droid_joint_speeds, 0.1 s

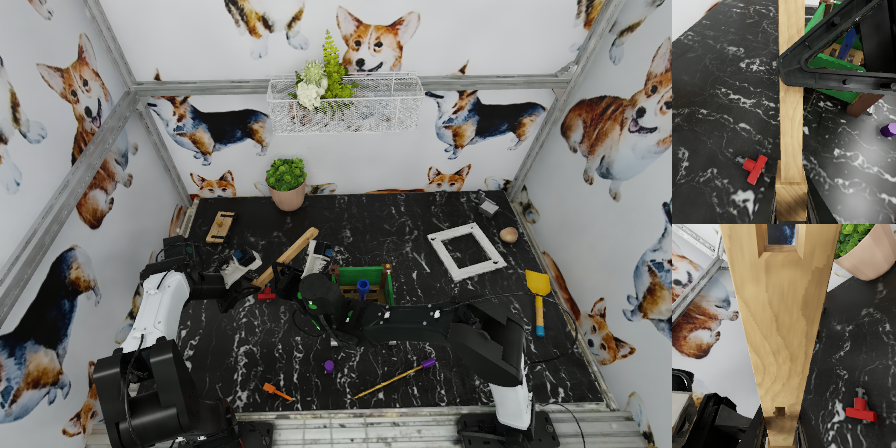R joints 64 114 75 30 26 59, 317 187 212, 78 61 -15, 26 -53 -81, 21. L joints 16 81 58 -54 50 73, 293 250 169, 34 -69 -63, -90 -44 -1, 17. Camera -130 61 891, 64 -1 -76, -3 -100 -1

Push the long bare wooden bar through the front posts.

[-0.02, 0.01, -0.02, 0.02, -0.02, 0.01, 1.00, -0.01, 0.03, 0.02, -0.03, 0.04, -0.08, 1.00]
